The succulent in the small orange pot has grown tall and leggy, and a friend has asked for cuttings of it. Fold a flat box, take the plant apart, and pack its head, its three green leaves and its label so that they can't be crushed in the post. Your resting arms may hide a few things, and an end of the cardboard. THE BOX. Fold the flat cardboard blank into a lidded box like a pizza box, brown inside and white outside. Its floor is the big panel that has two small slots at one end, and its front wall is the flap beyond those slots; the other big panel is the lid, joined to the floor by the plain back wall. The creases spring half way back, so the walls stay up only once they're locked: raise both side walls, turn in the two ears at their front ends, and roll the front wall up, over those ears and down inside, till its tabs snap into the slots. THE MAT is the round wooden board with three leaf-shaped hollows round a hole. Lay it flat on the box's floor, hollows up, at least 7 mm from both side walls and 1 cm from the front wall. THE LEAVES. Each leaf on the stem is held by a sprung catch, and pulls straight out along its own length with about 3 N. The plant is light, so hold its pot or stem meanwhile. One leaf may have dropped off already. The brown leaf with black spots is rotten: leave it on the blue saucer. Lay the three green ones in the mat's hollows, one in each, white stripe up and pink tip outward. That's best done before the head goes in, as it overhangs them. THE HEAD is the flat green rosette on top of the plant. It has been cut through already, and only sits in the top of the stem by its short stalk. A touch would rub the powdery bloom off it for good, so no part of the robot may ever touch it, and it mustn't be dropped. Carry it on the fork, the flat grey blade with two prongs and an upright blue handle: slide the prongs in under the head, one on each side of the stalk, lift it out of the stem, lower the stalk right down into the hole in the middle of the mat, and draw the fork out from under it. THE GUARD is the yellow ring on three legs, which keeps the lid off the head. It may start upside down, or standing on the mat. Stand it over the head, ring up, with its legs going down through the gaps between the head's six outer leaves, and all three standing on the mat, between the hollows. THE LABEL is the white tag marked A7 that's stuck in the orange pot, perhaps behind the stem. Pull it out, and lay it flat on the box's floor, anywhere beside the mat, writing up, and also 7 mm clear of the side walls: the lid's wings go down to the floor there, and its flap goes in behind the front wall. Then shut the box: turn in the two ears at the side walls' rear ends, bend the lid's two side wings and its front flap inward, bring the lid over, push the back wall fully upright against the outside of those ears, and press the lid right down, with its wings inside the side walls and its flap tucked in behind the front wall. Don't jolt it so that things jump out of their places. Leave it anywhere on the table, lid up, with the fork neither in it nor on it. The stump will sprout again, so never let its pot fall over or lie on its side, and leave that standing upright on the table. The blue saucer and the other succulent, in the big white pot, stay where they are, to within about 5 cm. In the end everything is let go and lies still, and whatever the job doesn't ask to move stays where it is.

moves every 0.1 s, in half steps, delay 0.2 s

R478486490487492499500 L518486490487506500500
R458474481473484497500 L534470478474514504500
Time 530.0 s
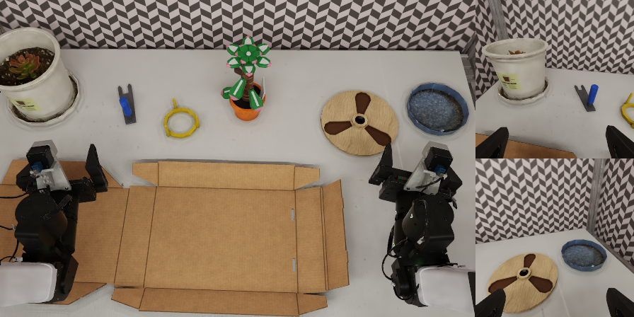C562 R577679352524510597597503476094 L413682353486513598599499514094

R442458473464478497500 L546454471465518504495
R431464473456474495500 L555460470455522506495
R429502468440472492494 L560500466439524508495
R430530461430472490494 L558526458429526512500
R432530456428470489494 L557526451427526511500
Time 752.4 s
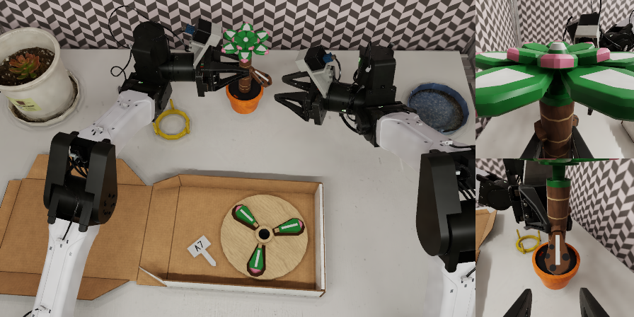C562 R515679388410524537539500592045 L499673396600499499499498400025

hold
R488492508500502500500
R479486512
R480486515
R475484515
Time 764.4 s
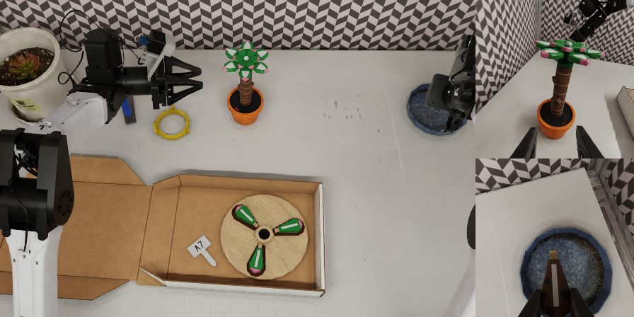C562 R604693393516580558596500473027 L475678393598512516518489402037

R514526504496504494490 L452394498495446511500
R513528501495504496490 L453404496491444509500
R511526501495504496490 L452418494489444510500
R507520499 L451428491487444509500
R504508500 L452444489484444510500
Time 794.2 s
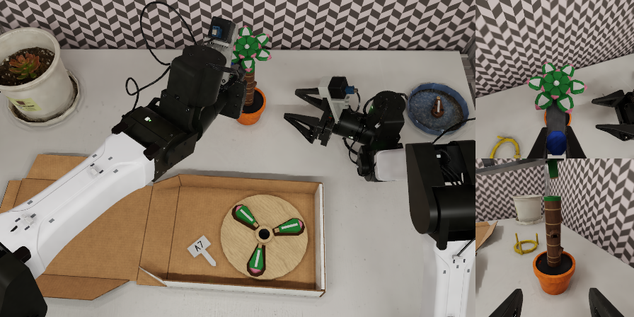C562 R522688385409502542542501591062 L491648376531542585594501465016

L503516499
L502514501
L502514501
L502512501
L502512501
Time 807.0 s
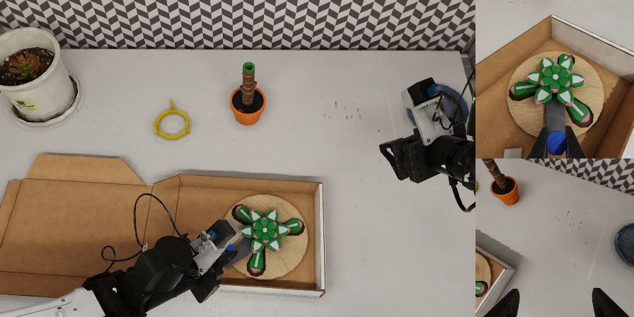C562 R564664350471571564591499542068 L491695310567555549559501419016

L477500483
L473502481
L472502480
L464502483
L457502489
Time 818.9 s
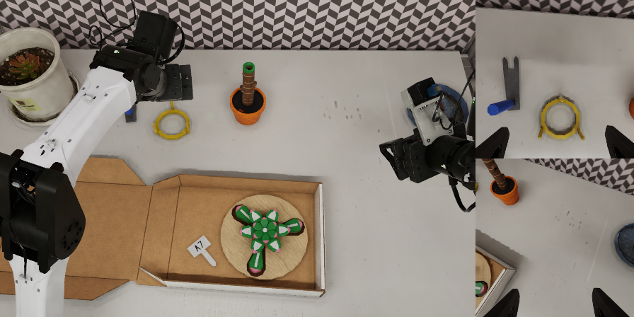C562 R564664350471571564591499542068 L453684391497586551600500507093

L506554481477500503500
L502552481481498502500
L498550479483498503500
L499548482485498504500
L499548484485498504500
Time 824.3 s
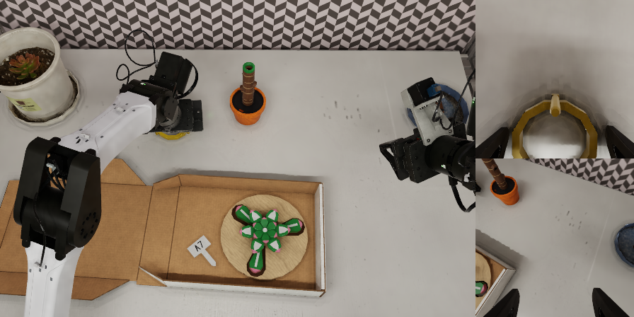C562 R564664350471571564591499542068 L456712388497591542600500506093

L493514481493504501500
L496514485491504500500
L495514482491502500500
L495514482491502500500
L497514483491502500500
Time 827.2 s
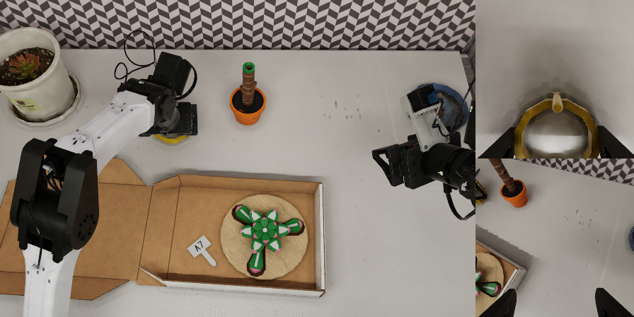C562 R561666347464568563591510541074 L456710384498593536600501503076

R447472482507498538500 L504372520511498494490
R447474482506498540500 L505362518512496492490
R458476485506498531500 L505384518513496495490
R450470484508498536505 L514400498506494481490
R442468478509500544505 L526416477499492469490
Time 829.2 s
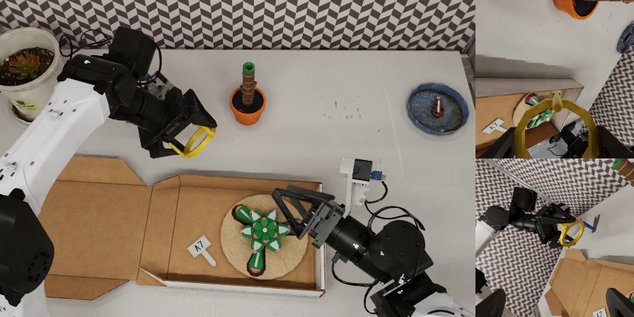C562 R510661324422497562530586541093 L477673354566575504570436532076

R496422529517514525500 L544400489507492451490
R508440510514510517500 L548396487506492448490
R506462505509506513500 L540408490509496456490
R505468502508504510500 L543402489509496456490
R504470502507504508500 L544402491514498456490
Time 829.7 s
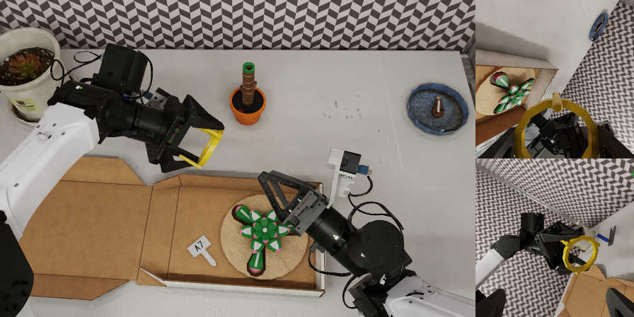C562 R506655328426486566522588543093 L483667347582557504550426545076

R501476503506504507500 L541406481511498457490
R499482502505502504500 L535410492514498465490
R500488500 L531408499518498466490
R502496501 L529410500519498469490
L526416496516500470490
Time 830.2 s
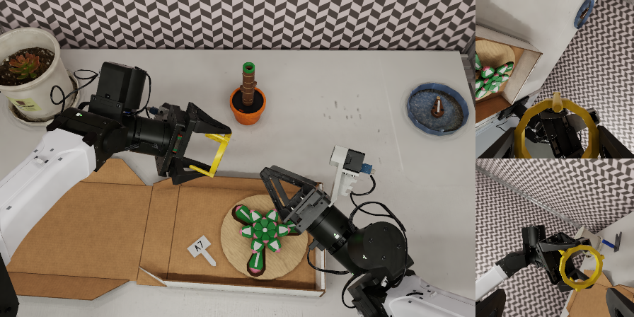C562 R506652329428481567519587546093 L488663342590543504534422552076

L527416495517500473490
L524416496519500473490
L523418493519500473490
L523416493519502473490
L519420498520502476490
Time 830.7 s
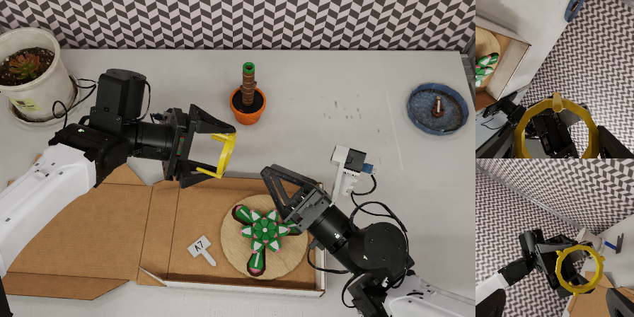C562 R506651329428480567519587546093 L490660340594534505525421556076

L515422500522502481490
L513426501523502484490
L511430501524502487490
L509432500524502487490
L510434498523502488490
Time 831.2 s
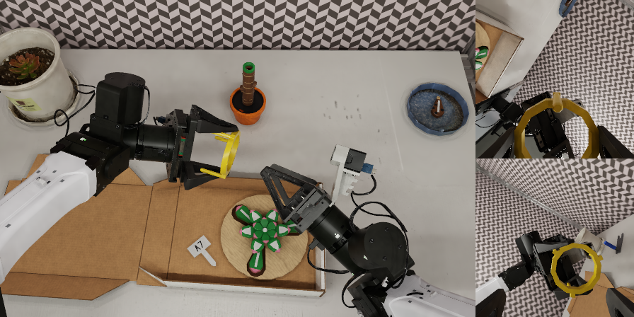C562 R506651329428480567519587546093 L492659340596529506520421557076

L509442500520502489490
L505458502515502491490
L504476506509502495490
L503488508505500498490
L501492507
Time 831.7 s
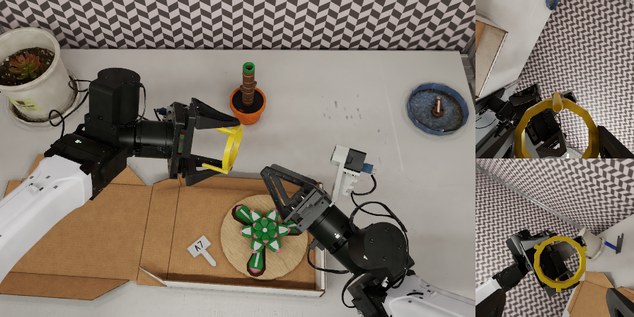C562 R506651329428480567519587546093 L493652339597524507517416551076

L499498506
L500502504
L498504504
L498506504
L499508502
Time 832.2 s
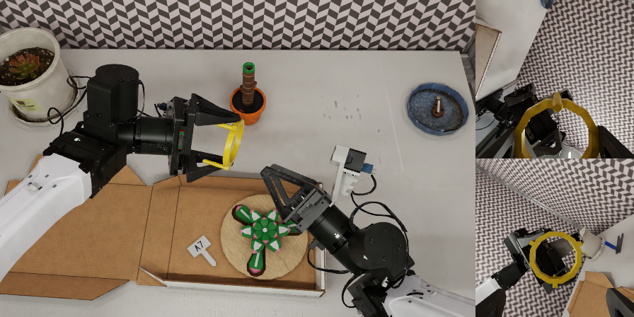C562 R506651329428480567519587546093 L493649340597522507516414548076

L499508502
L499508502
L499508502
L499508502
L499508502
L499508502
L500506500
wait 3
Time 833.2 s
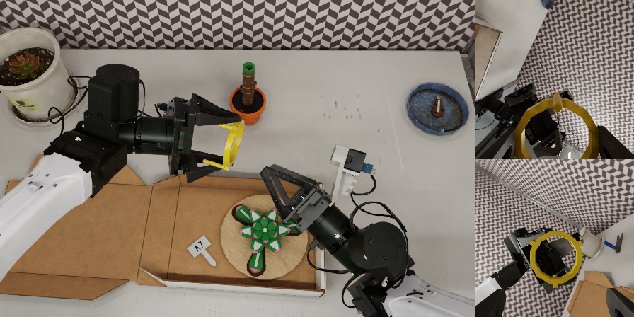C562 R506651329428480567519587546093 L493650340597523507517414549076

R483496514498498499500
R464494530496498500500
R467492529
R464488530496496500500
R467486524
R467486524
R467490520
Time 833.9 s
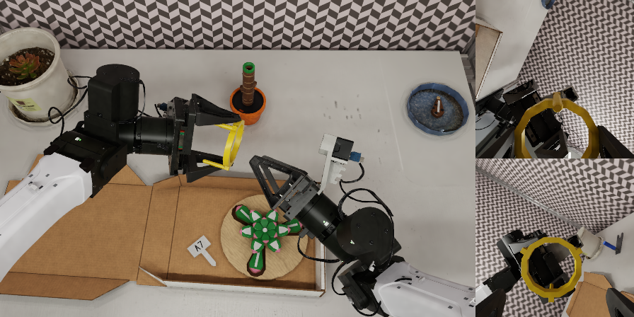C562 R502651334427483567520587544093 L493650340597523507517414549076

R471494515
R474494514
R482492510
R485490509
R484490510
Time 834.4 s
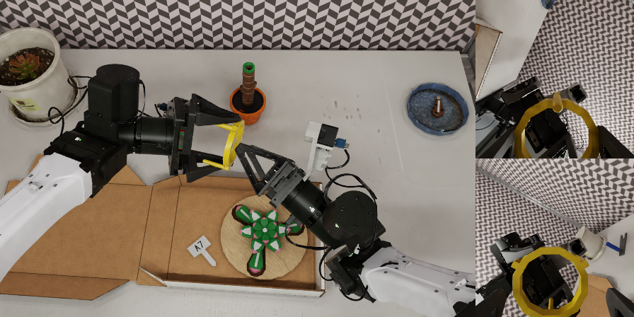C562 R497650338426484566519588544093 L493650340597523507517414549076

R481488513
R481490513
R482490510
R489490506
R492492503
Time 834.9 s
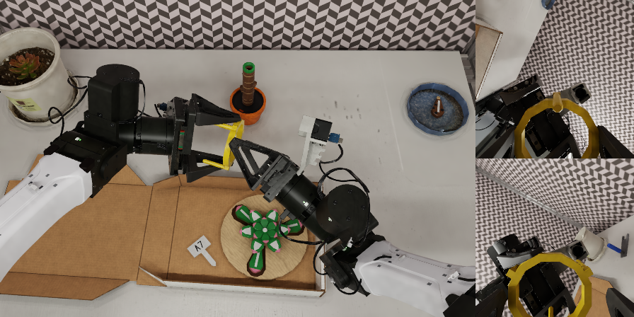C562 R494650340426484566519588544093 L493650340597523507517414549076

R492492503
R493492501
R493492501
R495494502
R497496501
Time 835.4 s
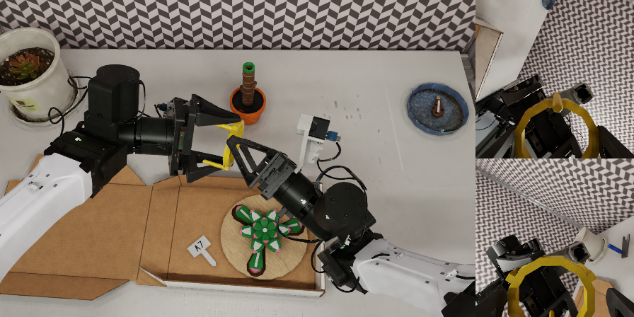C562 R494649340426484566519588544093 L493650340597523507517414549076

hold
hold
hold
R500498500500500500468
R500500500500500500468
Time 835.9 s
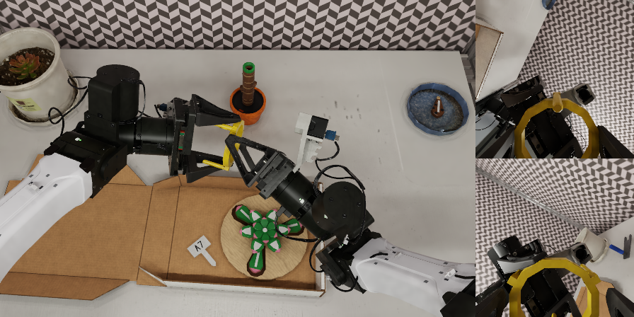C562 R493649340427483566519588544093 L493650340597523507517414549076

R500500500500500500482
R500500500500500500486
R500500500500500500486
R500500500500500500486
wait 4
L500498500501500498518
L500498500501500498518
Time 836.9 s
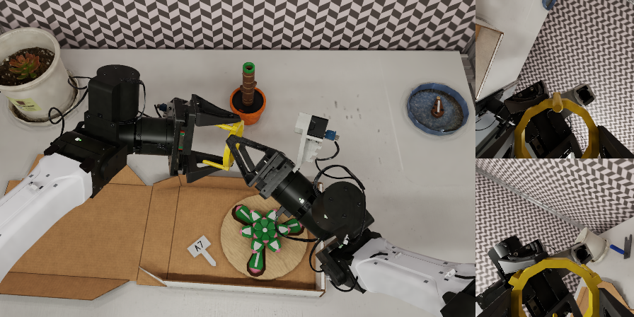C562 R493649340426483566519588544075 L493650340597523507517415549076

L500498500501500498515
hold
hold
hold
L473492497
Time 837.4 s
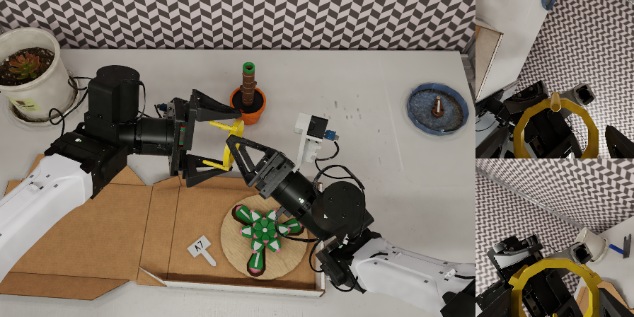C562 R493649340426483566519588543075 L493650340597523508516414549093

L443486494
L418480491
L407474486
L413484478497502507500
L419490476492500514500
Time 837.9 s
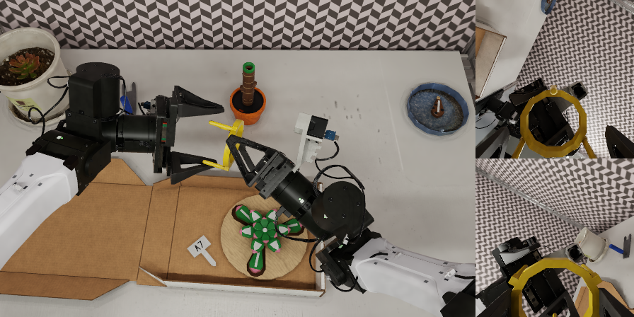C562 R493649340426483566519588543075 L485649341597523510515414550093

L428500476487494523496
L434510472481488531500
R502506495502494486490 L438522472476482538494
R507514490503486473490 L436530475473478540500
R511520485507482459490 L430534479474476543495
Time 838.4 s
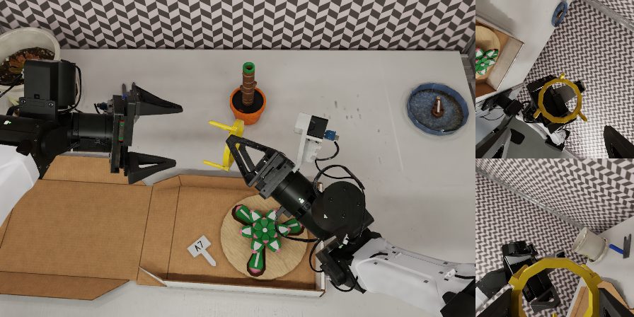C562 R493649340426484566519588543075 L470649340593533514520420556089

R514518480510478454490 L427536482473474545500
R512522475512476450490 L427534482472474547495
R506532472509472447490 L427532482472474547500
R509540471508472444490 L425532481472474547495
R511544472506472443490 L423534480470472548500
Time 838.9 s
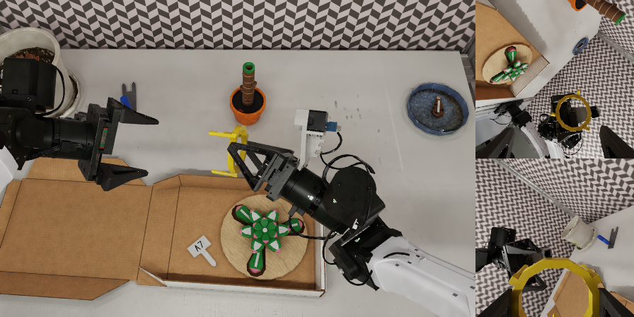C562 R495651338419498558533581548075 L458654338580556520528435571081

R512544468506472443490 L421536480468472547495
R515544467506472443490 L421536480468470547500
R518544466505472445490 L419540481466470546495
R520546465505472445490 L419544481463470547500
R523544464505472445490 L416544482463468547495
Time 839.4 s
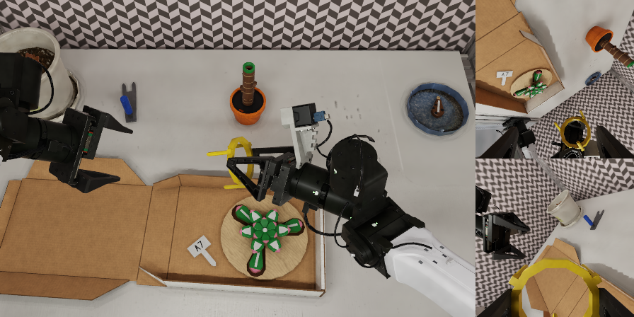C562 R496656336414522547548566557075 L447658337560577523530452582074

R523544464505472445490 L417544480463468547500
R526542463505472445490 L416542477463468547495
R527546464504472447490 L414540476462468549500
R528554467503474444490 L414538476462468549495
R530560468500474443490 L413538474461468548500
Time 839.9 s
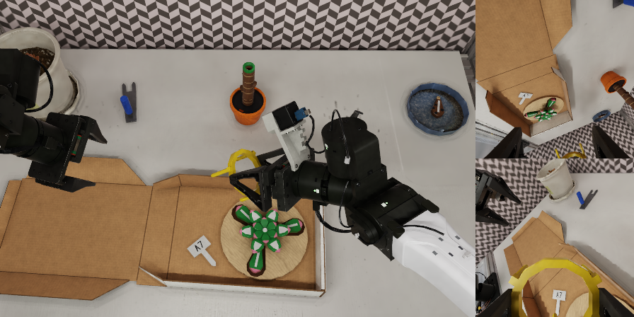C562 R498659332419545537557547568075 L435664337535592519524472593067

R528560467501474441490 L412536471462466549495
R527554464500474443490 L410534470462466549500
R530552463502474444490 L430522470470476537500
R532552464502474444490 L451510473477484527500
R534552465502476444490 L469502473482492516500
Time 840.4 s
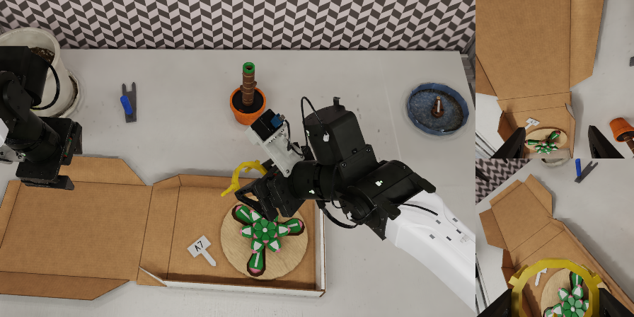C562 R500664329432567529558526577075 L423671336510599507512491599060

R535550466501476441490 L479500475483494512500
R535556467500476443490 L480502476484496510500
R536564470501476445490 L482502476485496509500
R536574475499484458490 L485502480488498508500
R531574479496490470490 L490502482489498504500
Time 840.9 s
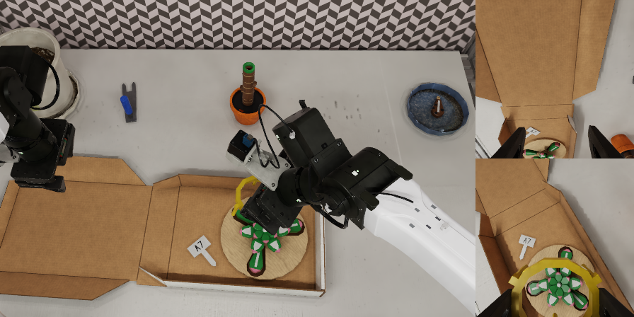C562 R502671326451584524551505586075 L419671335503600504508496600060

R527568484495494482490 L494500489494500504500
R519554487494496489490 L498500495
R514548489495496491490
R509540489496496494490
R509542489495496496490
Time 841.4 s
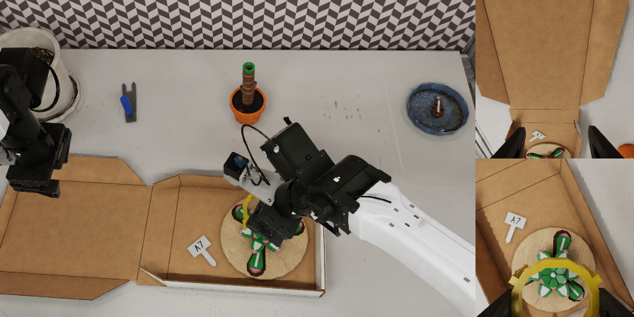C562 R505680324462590522547498588075 L417672333500600499507501600060

R510544487494496495490
R510542487494496495490
R510540487494496495490
R511540485494496495490
R511536485494496495490
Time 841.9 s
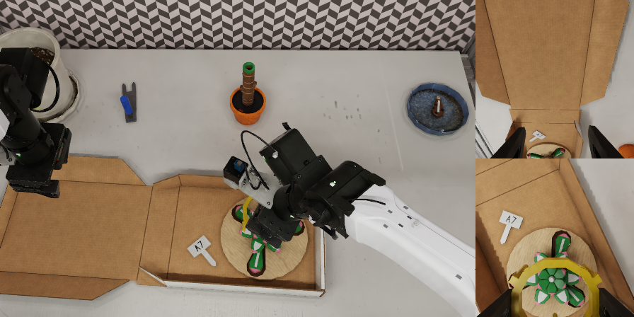C562 R505684324462590523547497588075 L417672332500600498507502600060

R511530485494498495490
R511526485494498495490
R511524485494498495490
R512524483492498494490
R513524482492498494490
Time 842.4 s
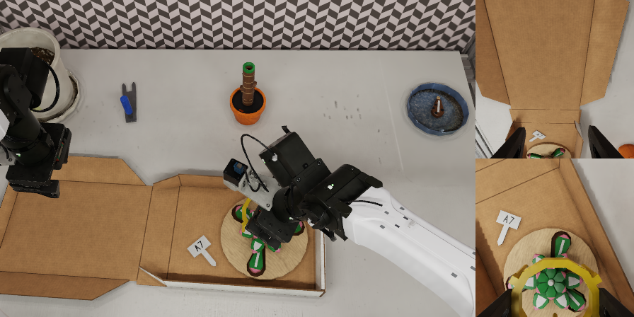C562 R505686325462589524547497588075 L417672332500600498507502600060

R512520483492498494490
R510514487494498495490
R506508492
R503504493
R502502495
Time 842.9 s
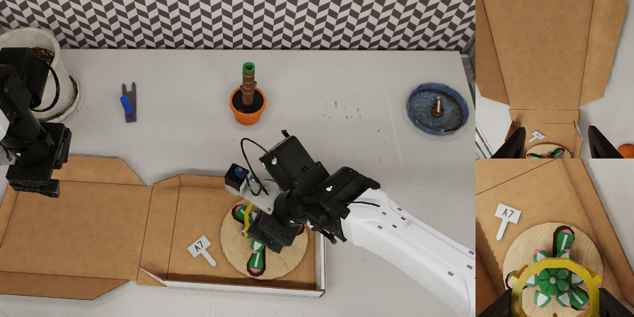C562 R506688323464591522547498588075 L417672333500600499507501600060

hold
hold
hold
hold
hold
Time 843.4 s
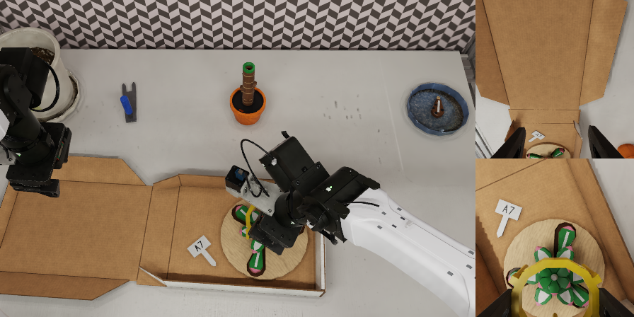C562 R507689322465591520546498589075 L417672333500600499507501600060

R498506499
R500512500502500501490
R500516500
R496514505505500502490
R492510507509500504490
R491510509509500504490
R491510511509500504490
R492508514509502504490
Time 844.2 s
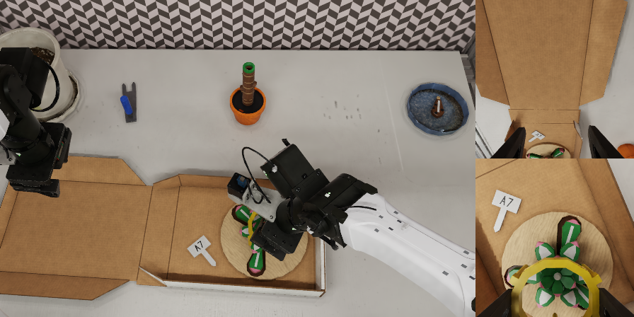C562 R508693321465592519546499589075 L417672333500600499507501600060

R492510512507502503490
R495512511507502503490
R495514511505502502490
R496516509
R497518507
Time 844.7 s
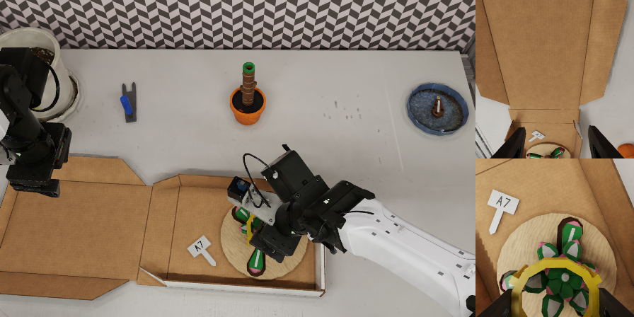C562 R507696321464591521546498589075 L417672333500600499507501600060

R498522505
R498520505
R498520505
R498520504500502500516
R498520504500502500516
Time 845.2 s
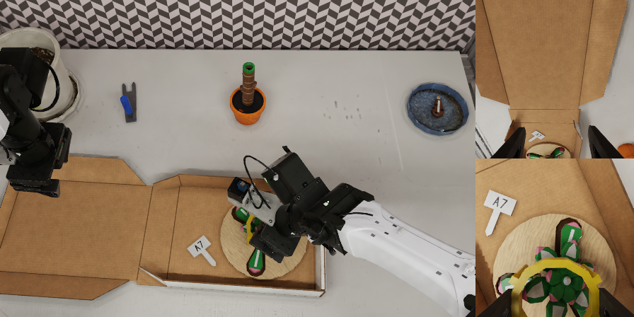C562 R507697322463590522546497589075 L417672333500600499507501600060

R498518504500502500513
R494504508
R493494510
R495494506
R498478504
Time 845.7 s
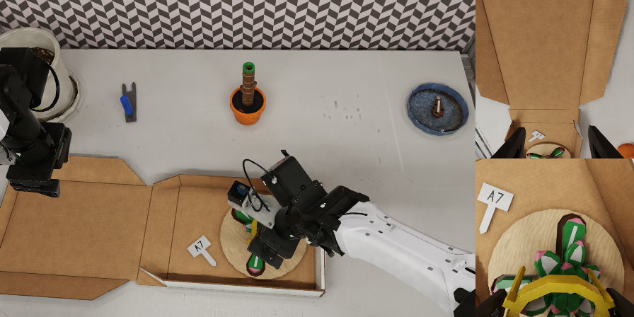C562 R507700321464591521546497589090 L417672333500600499507501600060

R499458502
R501428503
R498398504
R502366501
R507350494
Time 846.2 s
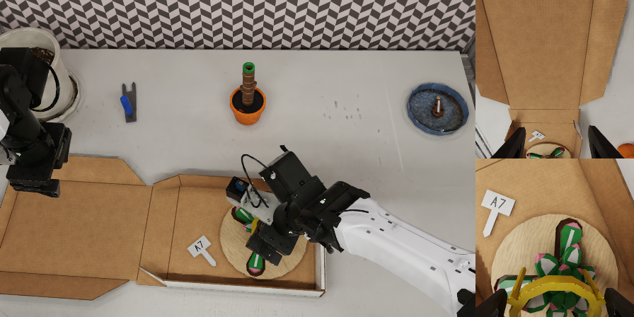C562 R506696322464591522546497589090 L417672333500600499507501600060

R512390488
R517440481495500496500
R522486475493500492500
R519498478493500492500
R513492486
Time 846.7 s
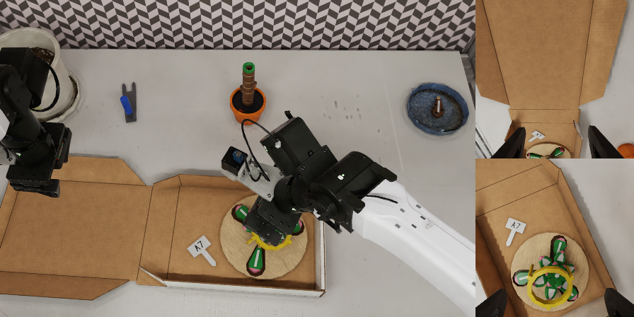C562 R505676324461589525546496589090 L417672333500600499507501600060

R509490491
R505488494
R503486499
R499484502
R498486504
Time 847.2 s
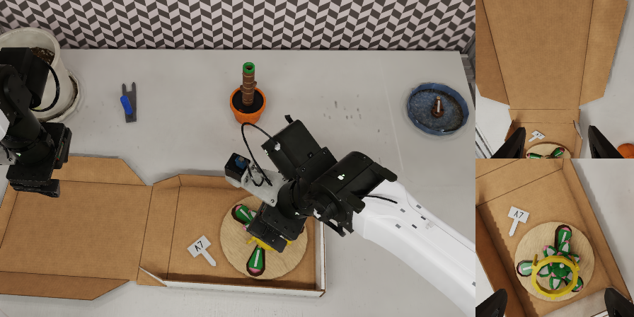C562 R507677322465591521546498589090 L417672333500600499507501600060

R498492505
R498498504
hold
hold
R502502501500516504500 L506504516506510507500
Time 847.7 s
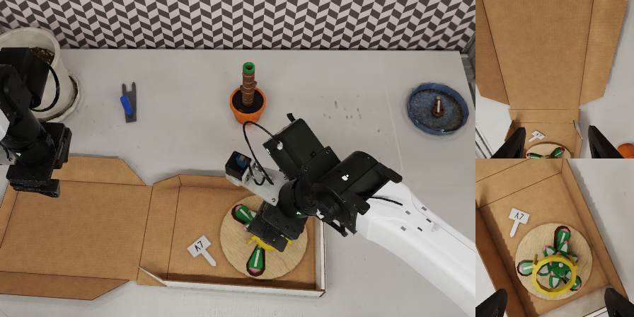C562 R507675322464591522546497589090 L417672333500600499507501600060

R506504501498530510500 L512508532513522515500
R510506498496542514500 L513510548520532524500
R515512496493550515500 L514514557522538530500
R514516498493552515500 L507518556523538532495
R513518501493554515500 L504520559522538534495
R512518503493556515500 L503520561524538535495
